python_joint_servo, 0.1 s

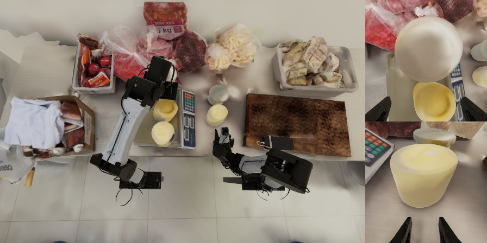R joints 63 99 19 41 51 30, 253 -100 44, 91 9 -40, 11 -99 2, 37. L joints -23 97 113 -78 -11 -14, 364 186 305, 50 -1 -86, -10 -99 -5, 94. Camera 16 89 954, 30 1 -95, 1 -100 -1
right.servo_j([1.103, 1.721, 0.326, 0.710, 0.884, 0.530])
right.gripper.move(0.037)
left.servo_j([-0.410, 1.687, 1.971, -1.362, -0.190, -0.249])
left.gripper.move(0.094)

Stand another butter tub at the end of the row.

right.gripper.move(0.040)
left.servo_j([-0.407, 1.691, 1.969, -1.352, -0.185, -0.245])
left.gripper.move(0.095)
